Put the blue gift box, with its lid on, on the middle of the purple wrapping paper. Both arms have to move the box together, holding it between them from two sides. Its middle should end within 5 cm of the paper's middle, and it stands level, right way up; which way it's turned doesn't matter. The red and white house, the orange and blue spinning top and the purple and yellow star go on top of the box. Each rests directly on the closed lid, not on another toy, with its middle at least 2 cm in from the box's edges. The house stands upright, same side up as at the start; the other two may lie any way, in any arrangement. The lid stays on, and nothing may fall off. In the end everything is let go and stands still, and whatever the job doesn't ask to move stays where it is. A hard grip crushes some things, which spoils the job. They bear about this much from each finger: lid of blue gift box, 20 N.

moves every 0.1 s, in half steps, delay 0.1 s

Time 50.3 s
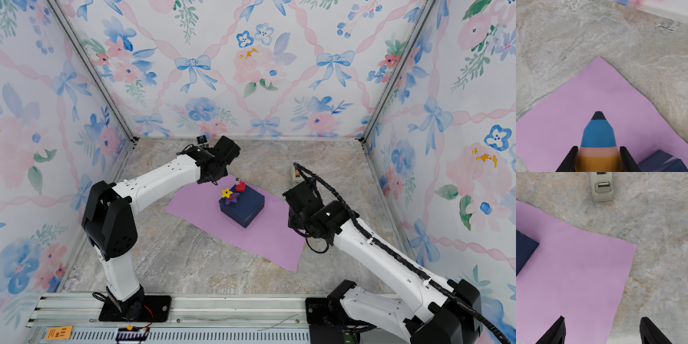C552 R540668339506582557599501489058 L459667382473574562593503537033

L571466477511510498500
L559472485511508498500
L562484482508508499500
L564490482508508499500
L574488479508508499500
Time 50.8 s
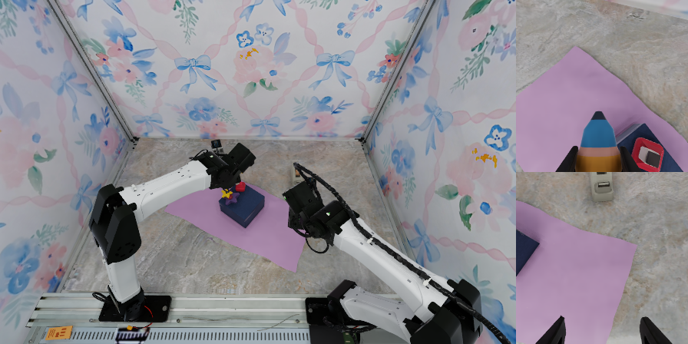C552 R540668339506582557599501489058 L472665377479573565596501529033

L561484485508506499500
L563484484509508497500
L564486482509508497500
L574490479509510497500
L561488485508508499500
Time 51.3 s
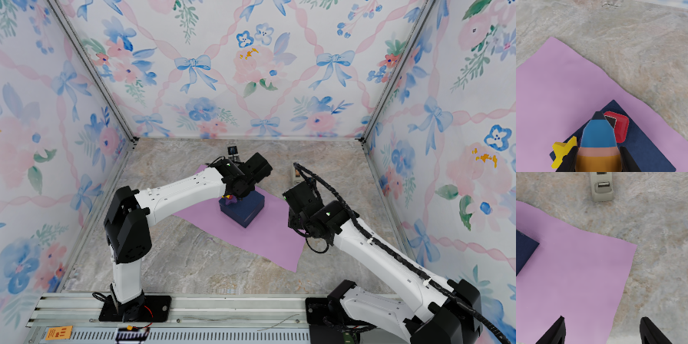C552 R540668339506582557599501489058 L485667371485573567598501521033

L555508485506510499500
L548522489506512499500
L543526495509510497500
L533540499507512497500
L526542504507512497500
